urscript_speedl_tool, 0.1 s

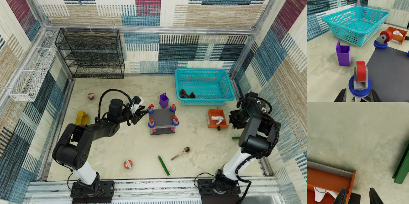R 461 921 489, -4 99 11, 21 11 -97, 31. L -36 837 532, 80 32 50, 54 -4 -84, 30. Camera 982, 1 82 57, 100 -1 0

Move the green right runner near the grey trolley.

speedl(in_tool([0.012, 0.006, 0.013, -0.09, 0.03, 0.15]), a=5) # right
rq_move(168) # right
speedl(in_tool([0.000, 0.000, 0.000, 0.00, 0.00, 0.00]), a=5) # left
rq_move(172) # left
